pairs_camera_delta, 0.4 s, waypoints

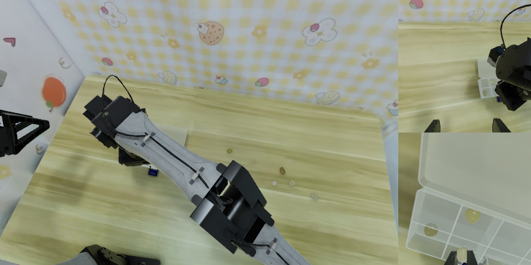R -142 72 615, 1 39 92, 99 -13 5, 10. L -319 -19 430, 44 -23 87, 90 20 -40, 49. Camera 615, -6 -42 -91

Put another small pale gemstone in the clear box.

R: position x=-1 y=-3 z=-4 rotation rx=+0.7 ry=-0.7 rz=+0.2 grip=-10 | L: position x=+0 y=+0 z=+0 rotation rx=+0.0 ry=+0.0 rz=+0.0 grip=-1
